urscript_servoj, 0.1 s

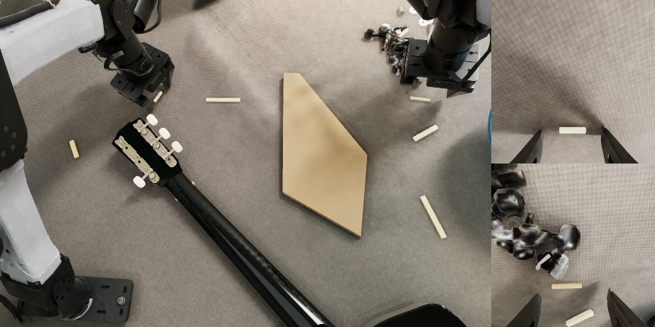R joints 29 130 104 -65 1 39, 377 -189 31, -2 -2 -100, -17 -99 2, 61. L joints -13 124 88 -56 1 -73, 386 309 15, -1 0 -100, 87 -49 -1, 53. Camera 8 -6 706, 32 17 -93, 7 -98 -16
servoj([0.5127, 2.2760, 1.8127, -1.1374, 0.0156, 0.6796]) # right
rq_move(85) # right
servoj([-0.2271, 2.1593, 1.5436, -0.9782, 0.0112, -1.2798]) # left
rq_move(109) # left

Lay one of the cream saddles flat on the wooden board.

servoj([-0.2272, 2.1653, 1.5449, -0.9756, 0.0047, -1.2804]) # left
